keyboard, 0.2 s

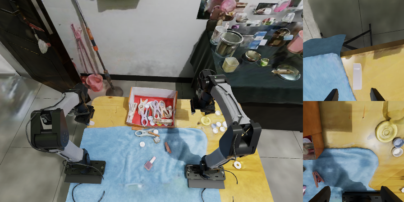R 269 743 426, 0 100 -1, 100 0 -4, 69. L -339 861 431, 0 100 -1, 20 1 98, 44. Camera 923, 2 83 55, 100 -3 0

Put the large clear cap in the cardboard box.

L> x1
